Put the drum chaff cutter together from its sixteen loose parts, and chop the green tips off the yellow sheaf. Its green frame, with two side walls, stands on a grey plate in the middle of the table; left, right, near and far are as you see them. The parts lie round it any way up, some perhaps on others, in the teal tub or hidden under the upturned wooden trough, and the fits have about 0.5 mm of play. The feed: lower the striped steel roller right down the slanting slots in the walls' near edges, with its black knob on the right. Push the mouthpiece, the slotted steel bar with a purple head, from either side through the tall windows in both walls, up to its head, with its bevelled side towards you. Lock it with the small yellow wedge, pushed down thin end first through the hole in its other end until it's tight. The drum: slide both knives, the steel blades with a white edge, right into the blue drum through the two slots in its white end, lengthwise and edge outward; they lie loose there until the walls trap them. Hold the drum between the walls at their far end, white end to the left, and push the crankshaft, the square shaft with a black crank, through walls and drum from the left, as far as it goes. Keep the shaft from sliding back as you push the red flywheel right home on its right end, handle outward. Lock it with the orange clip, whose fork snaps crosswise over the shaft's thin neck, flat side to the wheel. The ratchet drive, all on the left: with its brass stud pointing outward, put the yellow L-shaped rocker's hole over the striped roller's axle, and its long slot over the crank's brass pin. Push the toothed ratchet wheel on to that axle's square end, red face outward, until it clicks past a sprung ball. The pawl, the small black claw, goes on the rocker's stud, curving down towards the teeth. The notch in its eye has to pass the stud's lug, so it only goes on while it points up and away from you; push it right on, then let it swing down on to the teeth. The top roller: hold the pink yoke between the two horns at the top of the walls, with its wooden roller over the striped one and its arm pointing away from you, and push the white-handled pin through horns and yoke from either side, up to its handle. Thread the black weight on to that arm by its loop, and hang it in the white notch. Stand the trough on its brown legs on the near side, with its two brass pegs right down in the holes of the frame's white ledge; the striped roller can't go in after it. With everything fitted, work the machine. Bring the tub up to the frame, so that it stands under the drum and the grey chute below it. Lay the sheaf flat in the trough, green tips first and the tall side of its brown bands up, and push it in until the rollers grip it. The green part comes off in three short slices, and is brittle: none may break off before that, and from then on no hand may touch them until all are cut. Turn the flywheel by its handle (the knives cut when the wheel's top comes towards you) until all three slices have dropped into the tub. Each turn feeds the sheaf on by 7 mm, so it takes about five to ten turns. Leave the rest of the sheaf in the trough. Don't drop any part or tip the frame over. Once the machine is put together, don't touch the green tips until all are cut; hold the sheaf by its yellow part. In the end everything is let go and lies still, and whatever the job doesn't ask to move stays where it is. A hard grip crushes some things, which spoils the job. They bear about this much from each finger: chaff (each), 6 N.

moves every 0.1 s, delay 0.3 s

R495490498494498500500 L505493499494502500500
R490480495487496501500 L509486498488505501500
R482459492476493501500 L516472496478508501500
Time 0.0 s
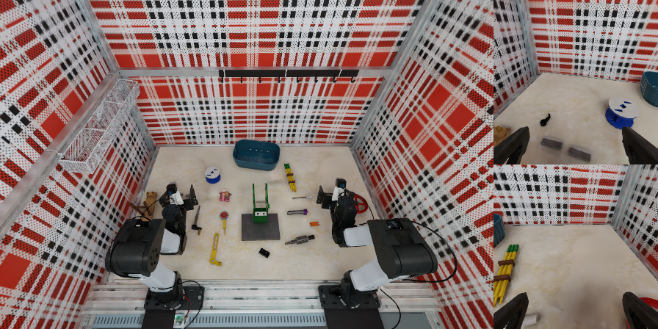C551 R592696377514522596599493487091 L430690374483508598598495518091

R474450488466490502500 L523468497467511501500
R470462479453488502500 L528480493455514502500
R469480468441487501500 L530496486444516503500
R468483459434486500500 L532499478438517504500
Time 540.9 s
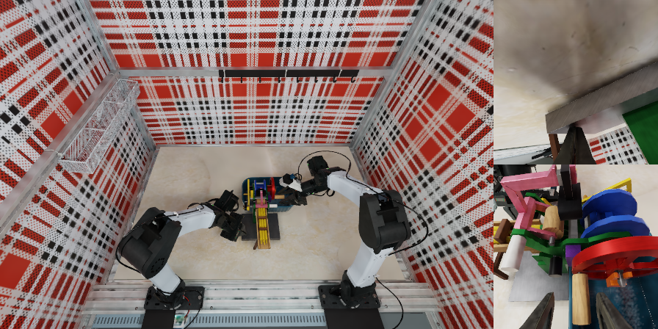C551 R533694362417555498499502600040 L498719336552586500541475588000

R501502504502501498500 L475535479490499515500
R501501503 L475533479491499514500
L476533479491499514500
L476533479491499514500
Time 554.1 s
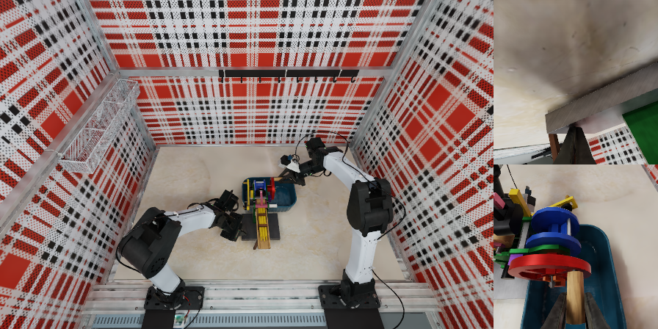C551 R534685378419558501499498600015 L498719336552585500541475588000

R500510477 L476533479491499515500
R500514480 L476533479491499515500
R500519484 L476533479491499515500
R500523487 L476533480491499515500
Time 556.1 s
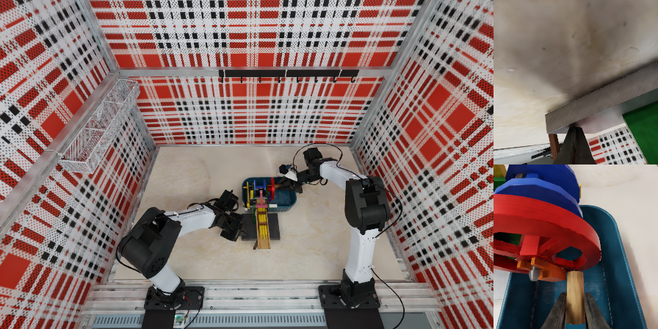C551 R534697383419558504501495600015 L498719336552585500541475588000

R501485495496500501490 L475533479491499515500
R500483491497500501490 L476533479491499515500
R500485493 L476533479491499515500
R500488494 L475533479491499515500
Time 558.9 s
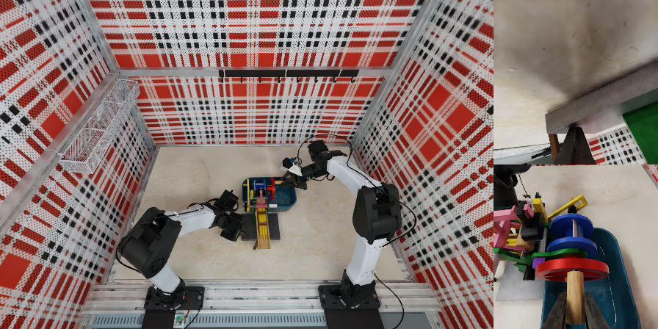C551 R534685371418557501501499600015 L498719336552585500541475588000

R500530479 L476533479491499515500
R500535486498499497490 L476533479491499515500
R500540492498499497490 L476533480491499515500
R501541502499500497490 L476533480491499515500
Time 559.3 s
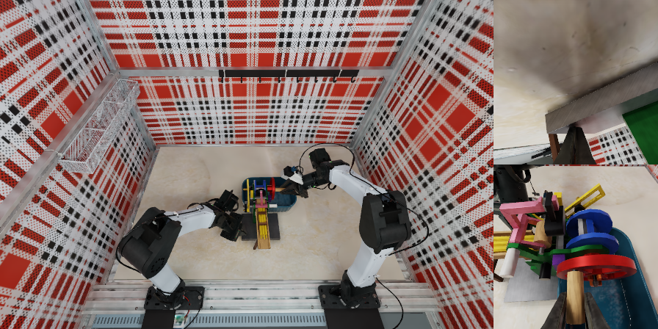C551 R534688366417555502500498600015 L498719336552585500541475588000

R502543510500500497490 L476533479491499515500
R502541520501500496490 L476533480491499515500
R502535529504500496490 L476533480491499515500
R503522535506500497490 L475533479491499515500
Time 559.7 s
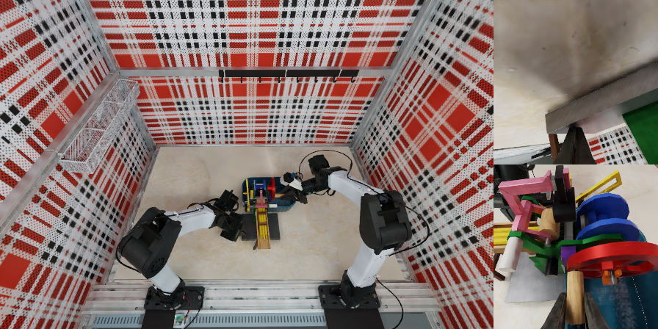C551 R534695363416555498500503600015 L498719336552585500541475588000

R503512537507500497490 L475533479491499515500
R503502537507500497490 L475533479491499515500
R503495534506500497490 L475533479491499515500
R503487527504500498490 L475533479491499515500
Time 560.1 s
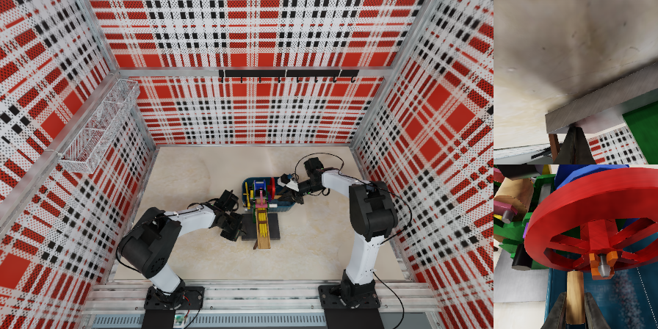C551 R533704371417555497500505600015 L498719336552585500541475588000

R503485519 L475533479491499515500
R503485510497500497490 L475533479491499515500
R503487505495500497490 L475533479491499515500
R502486501496500497490 L475533479491499515500
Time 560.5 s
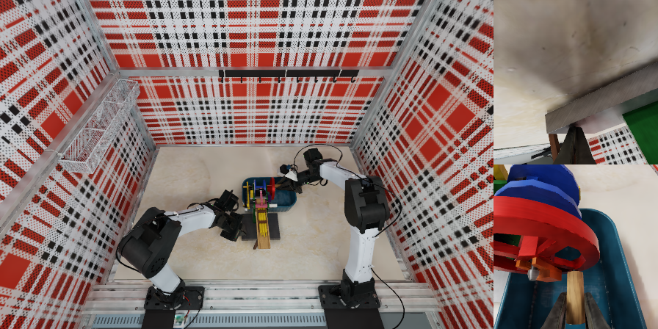C551 R533698383417555503500495600015 L498719336552585500541475588000

R502483498498500497490 L475533479491499515500
R501482493 L475533479491499515500
R500479488 L475533479491499515500
R500477481 L475533479491499515500
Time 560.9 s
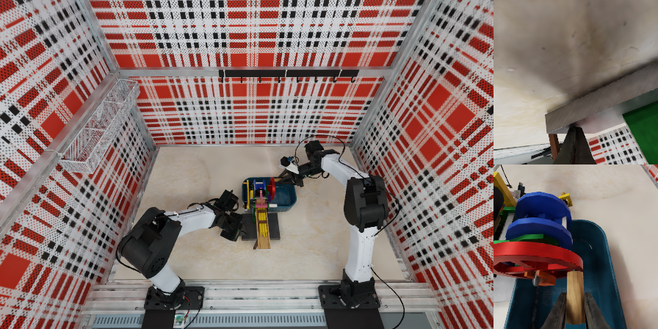C551 R534692383417556500500501600015 L498719336552585500541475588000

R500476474 L475533479491499515500
R500482469 L475533480492499515500
R500490467 L475533479491499515500
R500499468 L475533479491499515500
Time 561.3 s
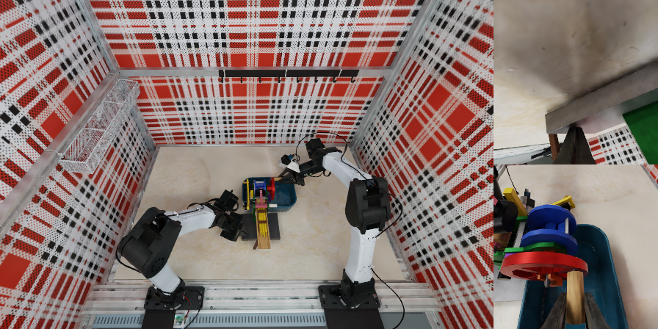C551 R534687380417556500500501600015 L498719336552585500541475588000

R500506469 L475533479491499515500
R500513471 L475533479491499515500
R500519473 L475533479491499515500
R500526477 L475533479491499515500
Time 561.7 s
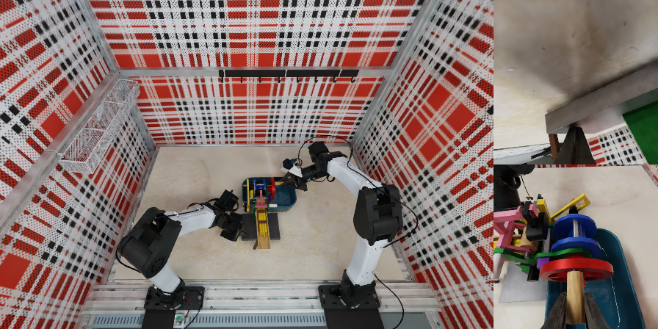C551 R534685371417556501501500600015 L498719336552585500541475588000

R501532480498499497490 L475533479491499515500
R501537487497499497490 L475533479491499515500
R501541493497499496490 L475533479491499515500
R502542504498500496490 L475533479491499515500
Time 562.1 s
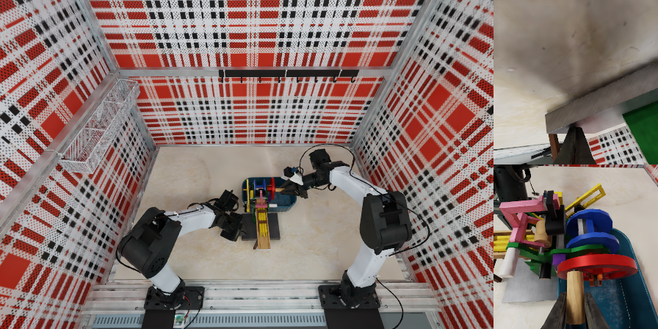C551 R534688366416555502500497600015 L498719336552585500541475588000

R503544512499500496490 L475533479491499515500
R503541522501500496490 L475533479491499515500
R503533530505501496490 L475533479491499515500
R503519536506501496490 L475533479491499515500
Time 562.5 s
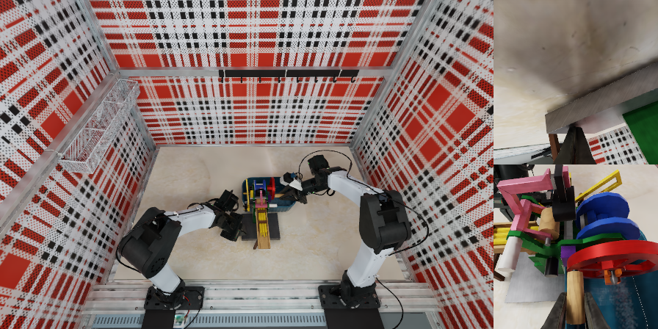C551 R533698364416555497500504600015 L498719336552585500541475588000

R504510537507501497490 L475533479491499515500
R504501536506500497490 L475533479491499515500
R504495530506500498490 L475533479491499515500
R504493521504499498490 L475533479491499515500
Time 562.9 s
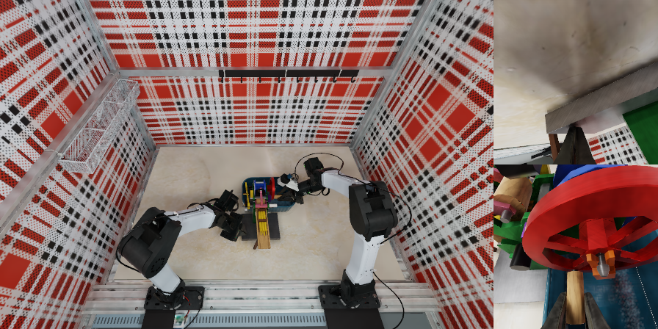C551 R533704373417556498501504600015 L498719336552585500541475588000

R504497509 L475533479491499515500
R504495505498500497490 L475533479491499515500
R504495505495500497490 L475533479491499515500
R504498503495500497490 L475533479491499515500
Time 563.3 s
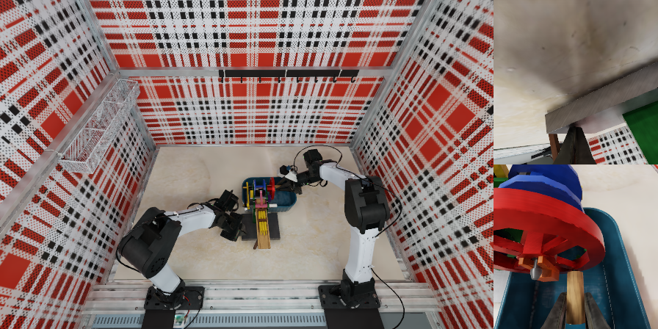C551 R533700382417555503500495600015 L498719336552585500541475588000

R504504500495500497490 L475533479492499515500
R503512498496500497490 L475533479491499515500
R503514498497500497490 L475533479491499515500
R503514498497500497490 L475534479491499515500
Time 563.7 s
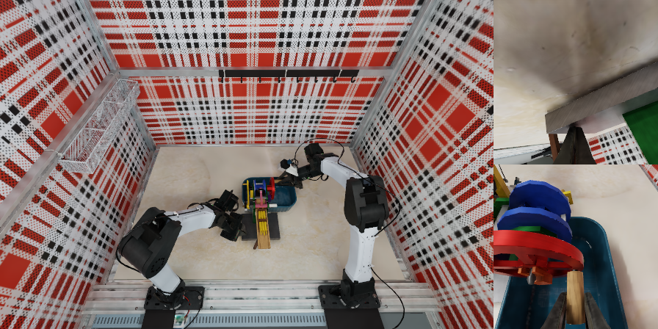C551 R533695384417555502500497600015 L498719336552585500541475588000

R503514498497500497490 L475533479491499515500
R503513498497500497490 L475533479491499515500
R503510499498500497490 L475533479491499515500
R503507499499500497490 L475533479491499515500
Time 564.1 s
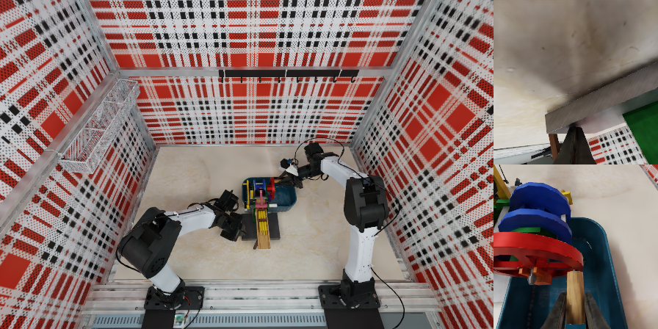C551 R533696384417555501500498600015 L498719336552585500541475588000

R503505500 L475533479491499515500
R503504500 L475533479491499515500
R503504500 L475533479491499515500
R503504500 L475533479491499515500
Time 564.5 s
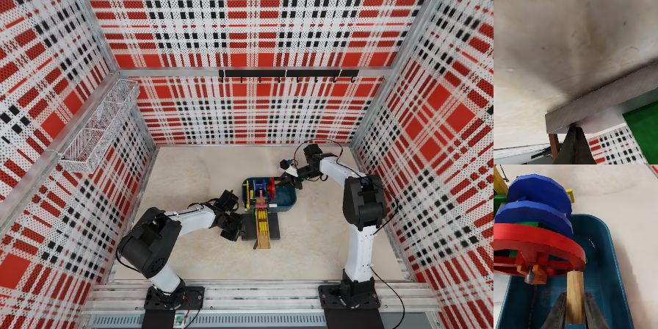C551 R533697383417555500500500600015 L498719336552585500541475588000

R503504500 L475533479491499515500
R503503500 L475533479491499515500
R503503500 L475533479491499515500
R502502500 L475533479491499515500
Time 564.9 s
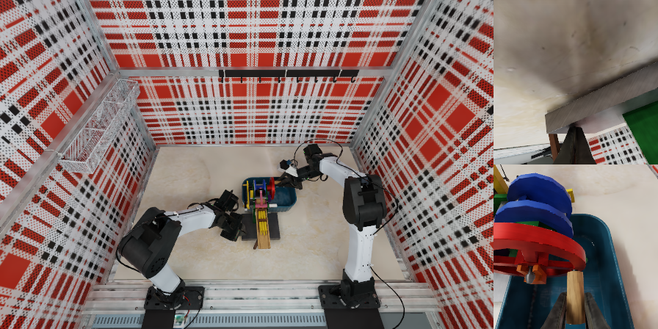C551 R533698383417556500500500600015 L498719336552585500541475588000

L475533479491499515500
L475533479491499515500
R501491502 L475533479491499515500
R501482504 L475533479491499515500
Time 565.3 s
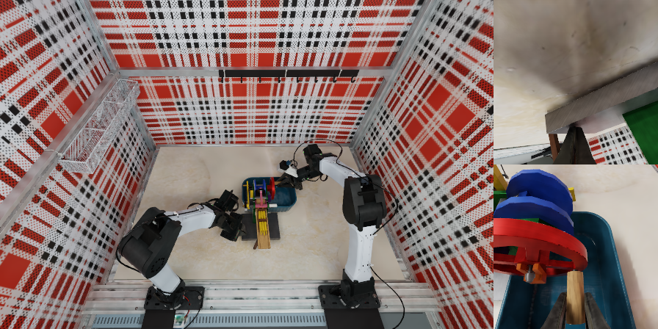C551 R534698383418557500500500600015 L498719336552585500541475588000

R500473501 L475533479491499515500
R498469497 L475533479491499515500
R498469489 L475533479491499515500
R498466483 L475533480492499515500
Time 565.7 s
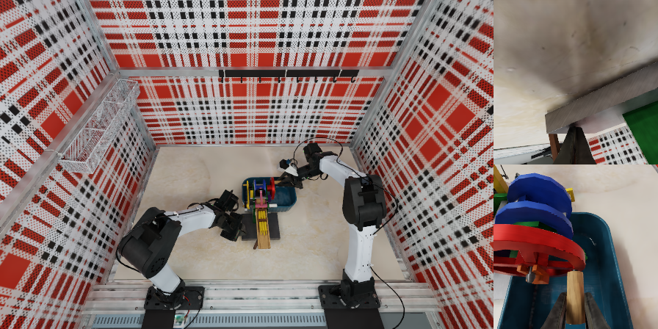C551 R534695384418558499499500600015 L498719336552585500541475588000

R499464476 L475533479491499515500
R498465469 L475533479491499515500
R498475462 L475533479491499515500
R498487460497499501490 L475533479491499515500
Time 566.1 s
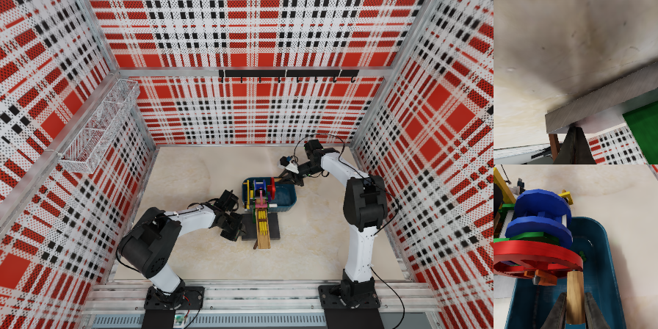C551 R534690383419558501500498600015 L498719336552585500541475588000

R498498462497499501490 L475533479491499515500
R498506463496500501490 L475533479491499515500
R498515467496500501490 L475533479491499515500
R498520472497500500490 L475533479491499515500
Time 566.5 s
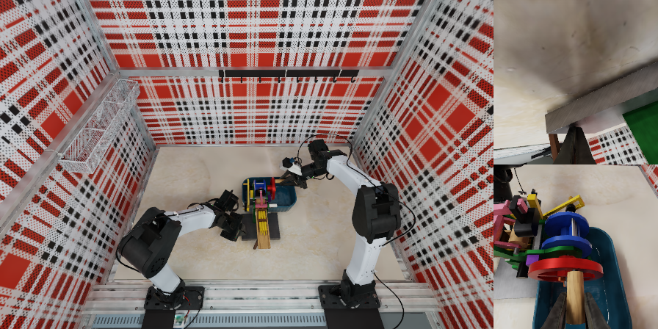C551 R534684374418558502500496600015 L498719336552585500541475588000

R498523484 L475533479491499515500
R498521492 L475533479492499515500
R498518500503501502490 L475533479491499515500
R499519503502501502490 L475533479491499515500
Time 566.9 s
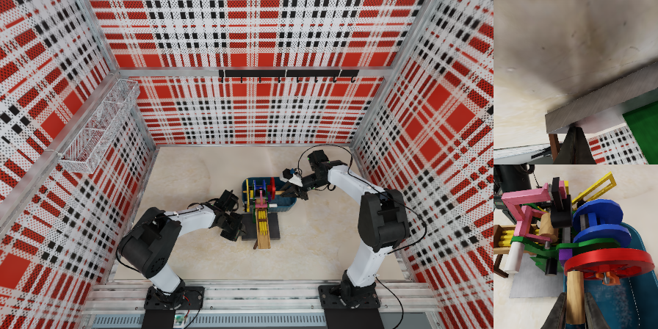C551 R534692364419559498499502600015 L498719336552585500541475588000

R499521510 L475534479491499515500
R499523515 L475533479491499515500
R499519520 L475533479491499515500
R499512522 L475533479491499515500
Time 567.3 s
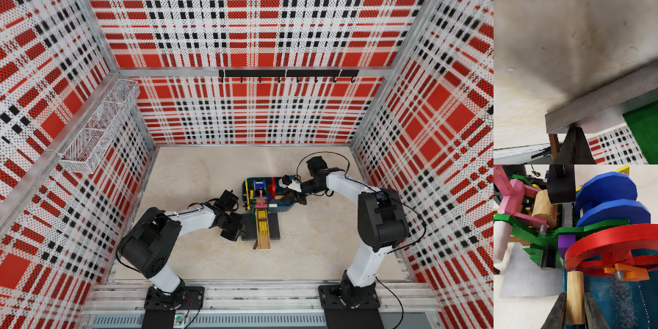C551 R534700366419558500499499600015 L498719336552585500541475588000

R499505523 L475533479491499515500
R499501524 L475533479491499515500
R500494522 L475533479491499515500
R500490520497500502490 L475533479491499515500
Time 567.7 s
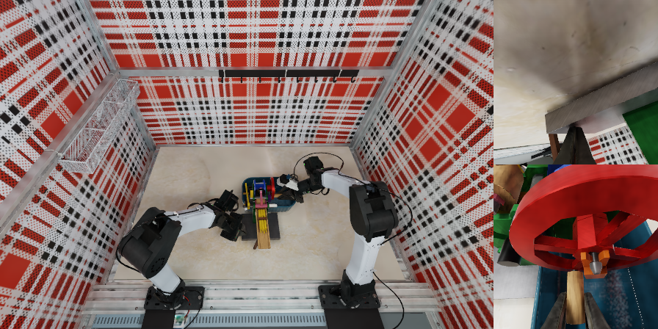C551 R534704373419558501500497600015 L498719336552585500541475588000

R500485516497500501490 L475533479491499515500
R500481514 L475533479491499515500
R501476510 L475533479491499515500
R501472507 L475533479491499515500
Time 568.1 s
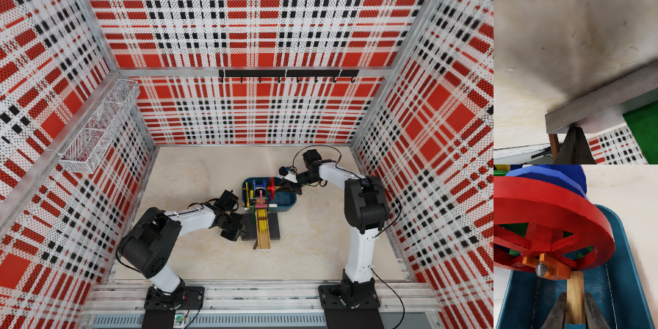C551 R533701381418558500499498600015 L498719336552585500541475588000

R500470500 L475533479491499515500
R499469494 L475533479491499515500
R499469486 L475533479491499515500
R498466480 L475533479491499515500
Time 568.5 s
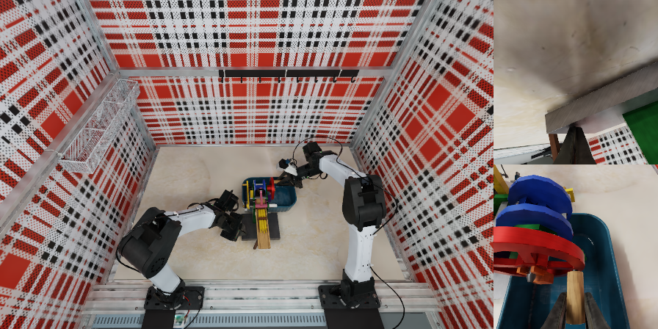C551 R533694384419559499499499600015 L498719336552585500541475588000

R499464472 L475533479491499515500
R500467466 L475533479491499515500
R500479461498500502490 L475533479491499515500
R498490460496499502490 L475533479491499515500
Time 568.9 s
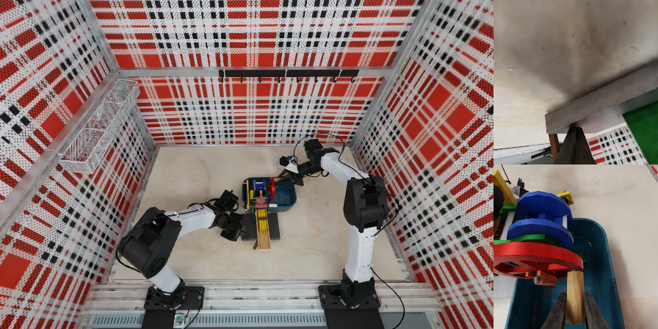C551 R534689382419559502500497600015 L498719336552585500541475588000

R498501462496500502490 L475533479491499515500
R498509464496500501490 L475533479491499515500
R498517469496500501490 L475533479491499515500
R498522475 L475533479491499515500
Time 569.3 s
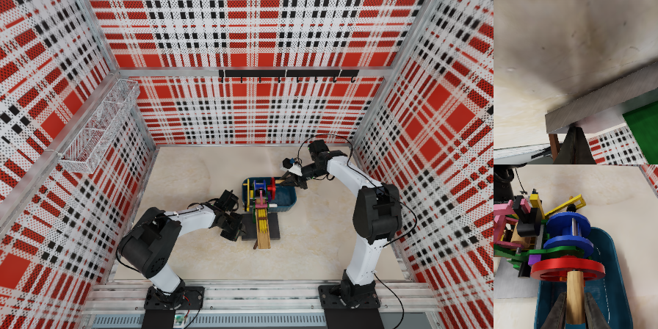C551 R534685371418557502500496600015 L498719336552585500541475588000

R498523486 L475533479491499515500
R498521494 L475533479491499515500
R498517502503501502490 L475533479491499515500
R499519505 L475533479491499515500
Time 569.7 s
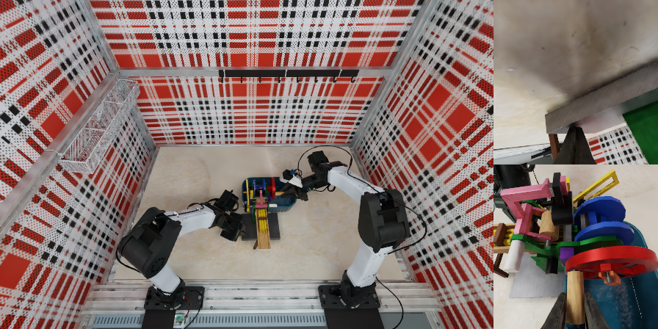C551 R534694364419558498499501600015 L498719336552585500541475588000

R499515504 L475533479491499515500
R499515508 L475533479491499515500
R499512509 L475533479491499515500
R499511510 L475533479491499515500
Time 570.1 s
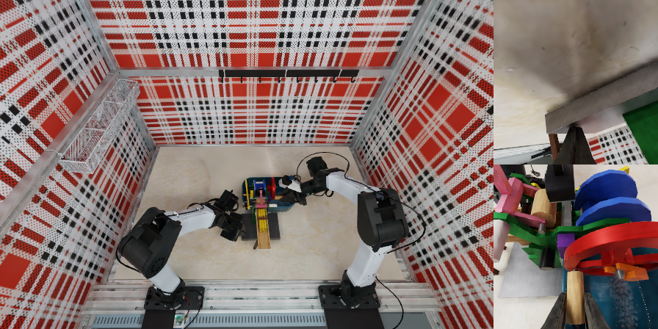C551 R534699365419558500499499600015 L498719336552585500541475588000

R499507507 L475533479491499515500
R499504506 L475533479491499515500
R499502504 L475533479491499515500
R500502505 L475533479491499515500
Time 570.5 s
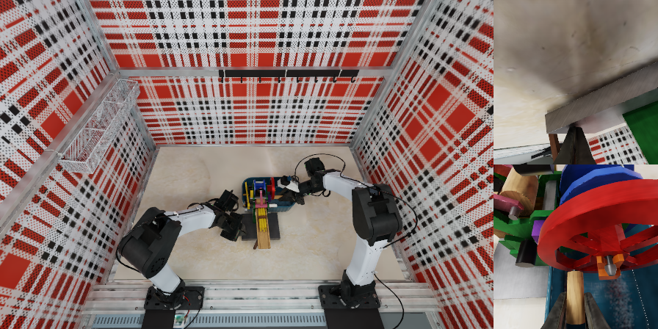C551 R534703369419558501500498600015 L498719336552585500541475588000

R500502505 L475533479491499515500
R500501505 L475533479491499515500
R500501505 L475533479491499515500
R500501502 L475533479491499515500
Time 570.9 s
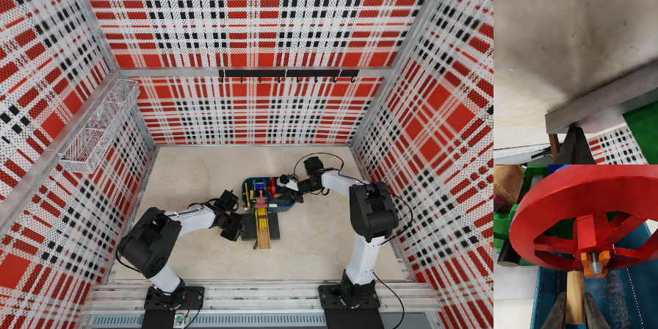C551 R534704372419558501500497600015 L498719336552585500541475588000

R500501499497500502490 L475533479491499515500
R500501497497500502490 L475533479491499515500
R500500496497500502490 L475533479491499515500
R501500496497500502490 L475533479491499515500
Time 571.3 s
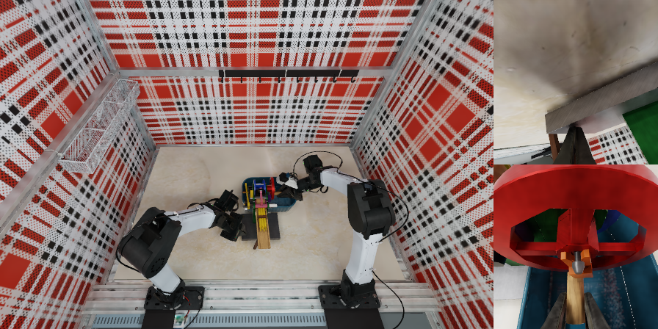C551 R533704374419558502500497600015 L498719336552585500541475588000

R501501496497500502490 L475533479491499515500
R500500496497500501490 L475533479491499515500
R500500497 L475533479491499515500
R501500497 L475533479491499515500
R501500498 L475533479491499515500
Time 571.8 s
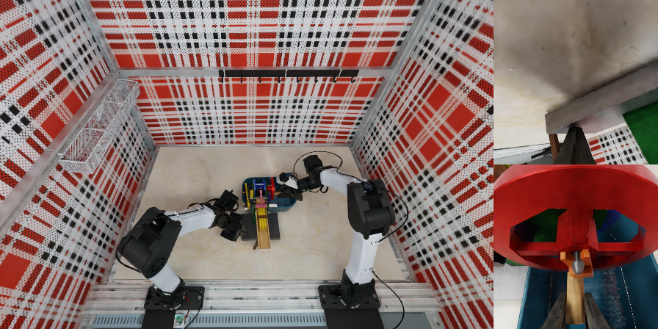C551 R533704374418558501499497600015 L498719336552585500541475588000

L475533479491499515500
L475533479491499515500
L475533479491499515500
R500499509 L475533479491499515500
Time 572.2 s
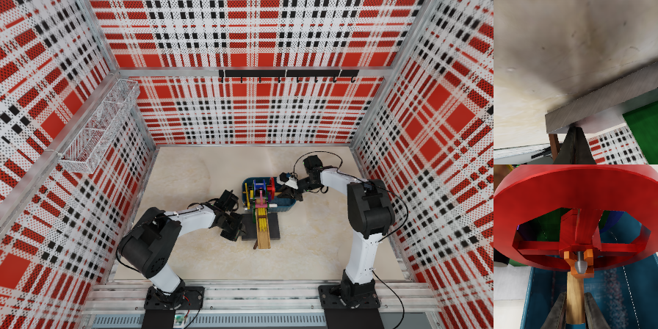C551 R534704373418557500499499600015 L498719336552585500541475588000

R500497519 L475533479491499515500
R499492526 L475533479491499515500
R500486527 L475533479491499515500
R500480521 L475533479491499515500
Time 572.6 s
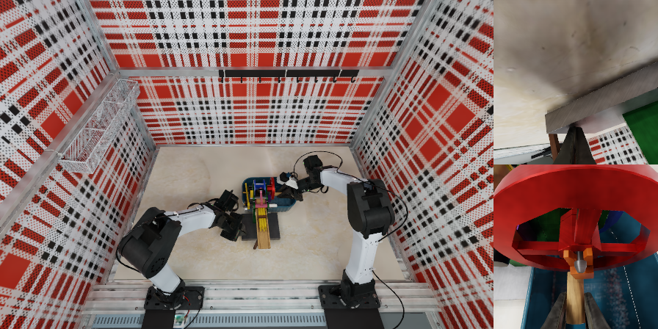C551 R534704376418557499500501600015 L498719336552585500541475588000

R500476517 L475533479491499515500
R500472511 L475533479491499515500
R499469507 L475533479491499515500
R499468499 L475533479491499515500
